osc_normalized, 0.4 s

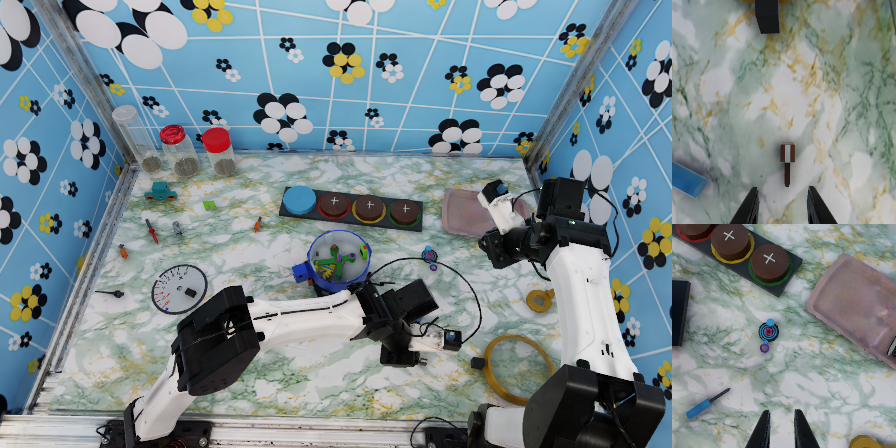R 341 -325 193, 51 24 -83, 42 -91 0, 15. L 166 -189 44, -7 -47 -88, -99 15 -1, 31. Camera -93 -31 884, 56 1 -83, 2 -100 1

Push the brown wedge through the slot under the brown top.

[0.000, -0.002, -0.001, -0.002, 0.004, -0.005, 0.69, 0.000, 0.005, -0.008, 0.010, -0.003, 0.006, 0.31]
